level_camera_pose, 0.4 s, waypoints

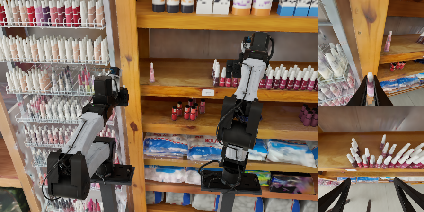R 321 430 947, 5 53 85, 100 2 -7, 95. L -144 516 956, 27 18 95, 96 -2 -27, 15. Camera 749, 0 53 85, 100 0 0
R580608487505553585600502493095 L464629489527518595596498473015

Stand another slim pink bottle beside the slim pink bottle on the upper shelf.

R580607487 L493604497519516597598498481001
